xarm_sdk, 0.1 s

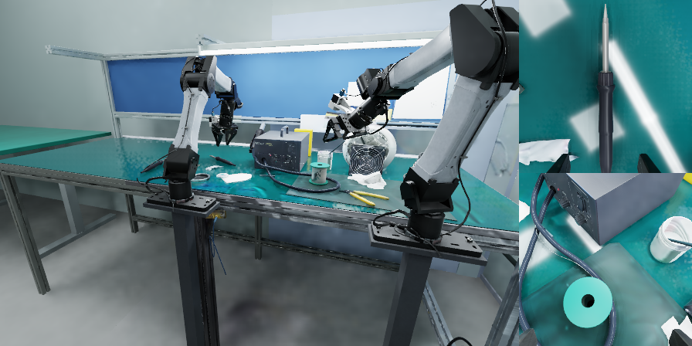R 298 -105 171, 47 58 -67, 78 -63 -1, 94. L 443 390 94, 12 25 -96, 86 -51 -2, 49. Camera -566 -118 314, 90 30 -31, 31 -95 0
right.set_servo_cartesian([298.2, -104.9, 171.0, -179.2, -48.3, 50.3])
right.set_gripper_position(843)
left.set_servo_cartesian([442.7, 390.1, 94.4, -178.7, -15.8, 59.3])
left.set_gripper_position(441)

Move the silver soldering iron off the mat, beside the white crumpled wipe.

right.set_servo_cartesian([288.7, -107.1, 172.9, -179.4, -46.7, 51.6])
right.set_gripper_position(849)
left.set_servo_cartesian([442.7, 389.9, 94.6, -178.7, -15.8, 59.3])
left.set_gripper_position(451)
